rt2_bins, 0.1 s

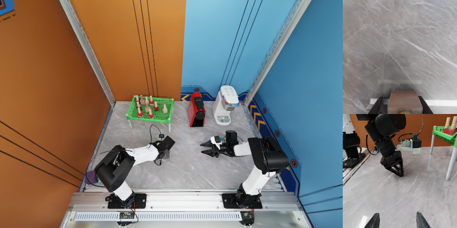R 264 -121 97, 1 100 -8, 100 -1 -3, 43. L 269 134 14, 42 2 -91, 0 -100 -2, 39. Camera -124 66 892, 64 0 -77, 0 -100 -1

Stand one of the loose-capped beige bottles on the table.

0 128 128 128 128 128 128 143 128 128 130 128 128 128 133
